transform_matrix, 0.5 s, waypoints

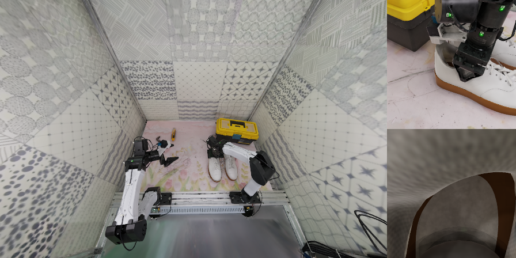R 289 -119 75, 20 0 -98, 3 -100 1, 73. L 206 173 311, 37 -87 -32, -92 -39 0, 90. Camera -101 65 913, 63 -2 -78, -1 -100 1
right matrix: 0.979 0.030 0.204 0.289 0.032 -0.999 -0.005 -0.119 0.203 0.011 -0.979 0.075; gripper: 0.073
left matrix: 0.121 -0.923 0.366 0.206 -0.294 -0.386 -0.874 0.173 0.948 -0.002 -0.318 0.311; gripper: 0.090

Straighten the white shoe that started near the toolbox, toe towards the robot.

right matrix: 0.969 -0.019 0.244 0.295 -0.015 -1.000 -0.019 -0.125 0.245 0.014 -0.970 0.073; gripper: 0.033
left matrix: 0.133 -0.922 0.362 0.206 -0.289 -0.386 -0.876 0.173 0.948 0.012 -0.318 0.313
